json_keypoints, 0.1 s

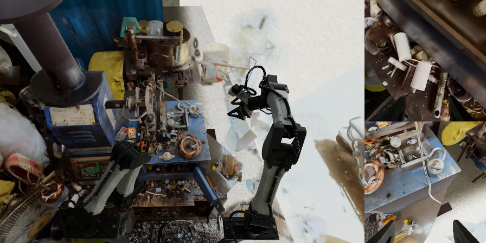R 469 -264 163, 26 71 -65, 94 -35 -1, 67. L 197 292 -186, 45 48 -75, 77 -64 5, 52. Camera -142 -29 933, 57 -1 -82, 0 -100 2
{"right": {"points": [437.7, -349.9, 241.2, 428.2, -249.0, 163.5, 510.0, -279.5, 163.0]}, "left": {"points": [142.3, 234.0, -95.7, 224.3, 269.2, -183.6, 169.1, 314.8, -187.6]}}

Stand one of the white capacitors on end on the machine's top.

{"right": {"points": [437.8, -349.9, 241.1, 428.2, -248.9, 163.4, 510.1, -279.5, 162.7]}, "left": {"points": [132.6, 239.6, -105.9, 210.7, 279.8, -194.1, 158.6, 320.8, -196.7]}}
